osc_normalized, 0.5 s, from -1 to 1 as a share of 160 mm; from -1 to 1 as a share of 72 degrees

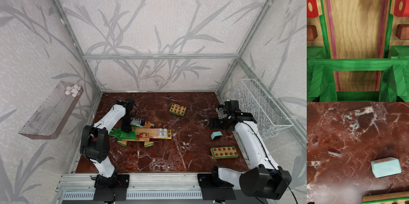R 266 -337 190, 36 -3 -93, -9 -100 0, 88. L 303 225 112, 1 1 -100, -100 5 -1, 67. Camera -116 56 886, 64 0 -77, -1 -100 -1

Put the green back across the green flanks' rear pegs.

[0.000, 0.000, 0.000, 0.000, 0.000, 0.000, -0.87, -0.072, 0.010, -0.148, 0.009, 0.059, -0.001, 0.45]
